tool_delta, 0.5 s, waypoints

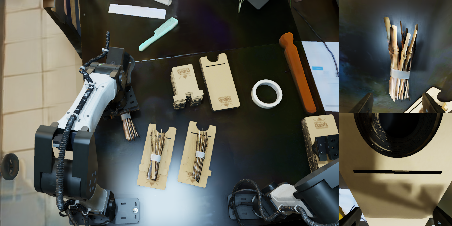R 475 849 191, -1 98 19, -99 1 -11, 89. L -146 845 302, -1 100 1, 94 0 34, 57. Camera 918, 0 94 33, 100 0 0

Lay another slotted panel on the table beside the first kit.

R491502466501499500494 L501501499499500500501
